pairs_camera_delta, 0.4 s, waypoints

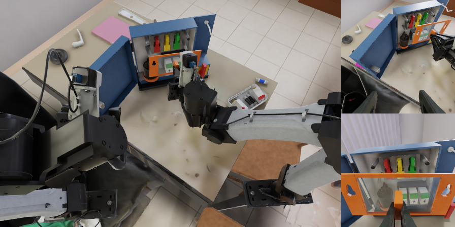R 18 -134 618, -28 -80 53, 96 -19 22, 10. L -143 -7 442, 8 -45 89, 99 10 -4, 60. Camera 693, 2 -47 -88

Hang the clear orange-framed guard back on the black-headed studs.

R: position x=-4 y=-22 z=+9 rotation rx=+7.1 ry=+3.8 rz=+0.1 grip=-10 | L: position x=+0 y=+0 z=+0 grip=-1
